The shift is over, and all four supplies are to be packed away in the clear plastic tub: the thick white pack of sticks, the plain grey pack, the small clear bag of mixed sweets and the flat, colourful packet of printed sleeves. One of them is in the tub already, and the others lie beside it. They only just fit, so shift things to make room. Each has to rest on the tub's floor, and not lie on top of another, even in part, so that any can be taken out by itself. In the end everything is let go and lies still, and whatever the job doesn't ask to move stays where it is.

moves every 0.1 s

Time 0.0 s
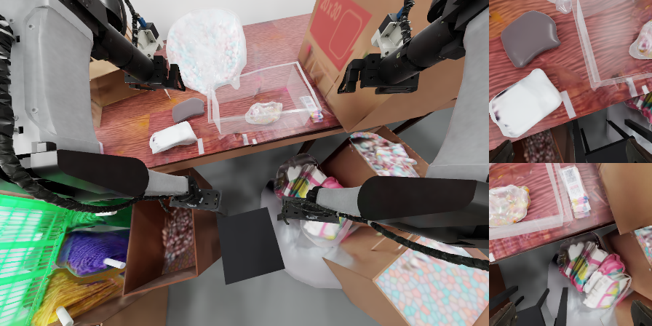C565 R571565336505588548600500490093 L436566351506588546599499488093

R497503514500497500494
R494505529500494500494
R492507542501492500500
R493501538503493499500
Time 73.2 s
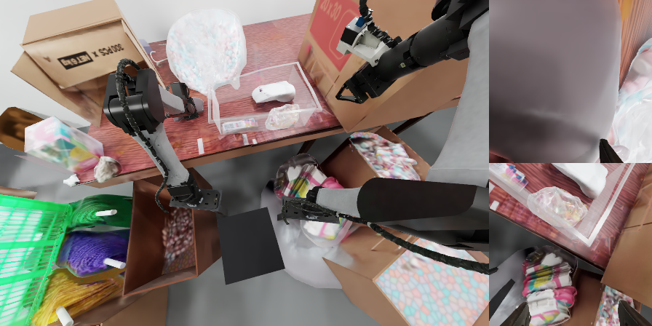C565 R564563337489584554574471561072 L417636404479568570480427565050

L500439499503500501490
L499420502509500502490
L498425508512500502490
L498411513518500503490
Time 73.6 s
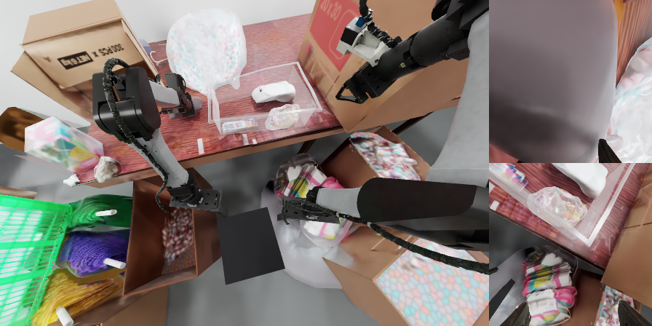C565 R564563337489584554574471561072 L418628400479572566480431570048

L498424515518499503490
L498413514520499504490
L497423514519499503490
L496407514521499504490
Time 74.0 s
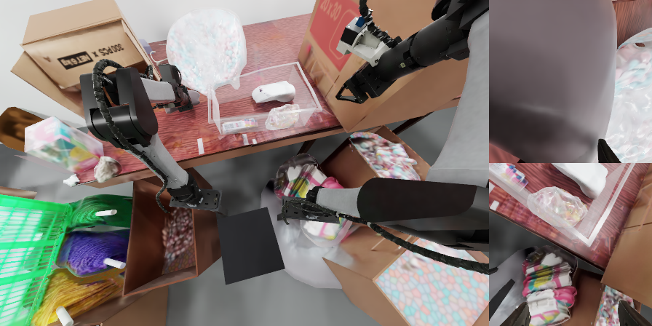C565 R564563337489584554574471561072 L418618400479570568481429567047

L496416515520499504490
L497426514519499504490
L499419513520499504490
L500428510518499503490
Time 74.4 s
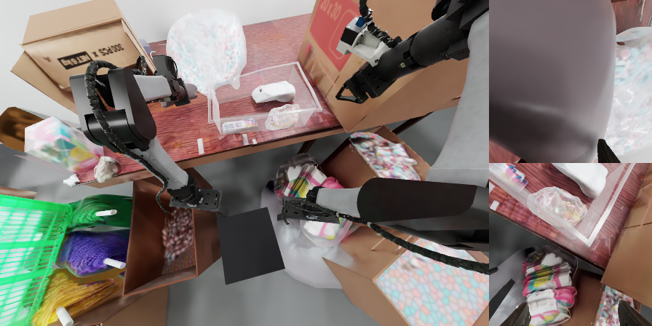C565 R564563337489584554574471561072 L417610401478567571482426565047

L501410511521499504490
L500415511522499504490
L500423511521499504490
L512426512520500503490
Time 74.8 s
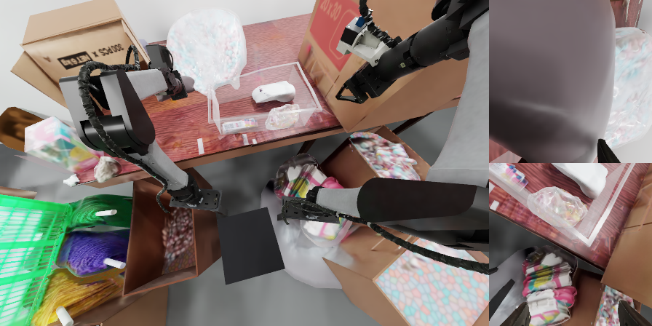C565 R564563337489584554574471561072 L417602402477564573483423562046

L523427513520501503490
L521429513520501502490
L527434513520501501490
L530440511519499500490
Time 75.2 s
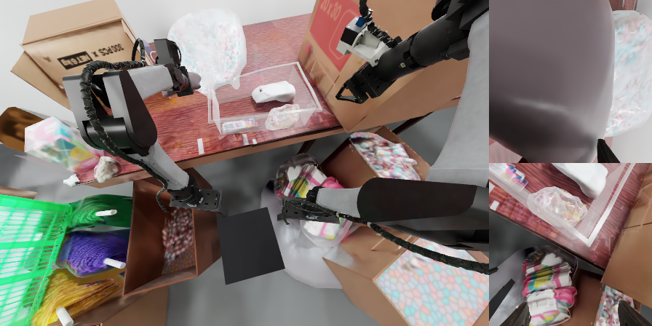C565 R564563337489584554574471561072 L426599403480563575488423562046

L534444510518499499490
L540446510518499498490
L541448510518499498490
L539451510518498497490
